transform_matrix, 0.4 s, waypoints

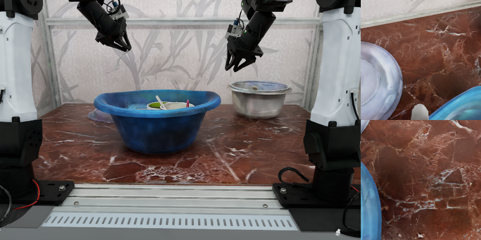R 402 -172 211, 48 36 -80, 39 -91 -17, 29. L 464 177 271, 59 -45 -66, -38 -89 26, 14. Camera -438 -30 303, 95 3 -31, 3 -100 0
right matrix: 0.786 0.387 0.482 0.402 0.225 -0.906 0.360 -0.172 0.576 -0.175 -0.799 0.211; gripper: 0.029
left matrix: 0.706 -0.384 0.595 0.464 -0.101 -0.886 -0.452 0.177 0.701 0.259 -0.665 0.271; gripper: 0.014

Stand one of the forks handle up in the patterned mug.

right matrix: 0.843 -0.095 0.529 0.462 -0.120 -0.993 0.013 -0.235 0.524 -0.074 -0.848 0.199; gripper: 0.030
left matrix: 0.366 -0.792 0.489 0.394 -0.198 -0.580 -0.790 0.016 0.909 0.192 -0.369 0.292; gripper: 0.000
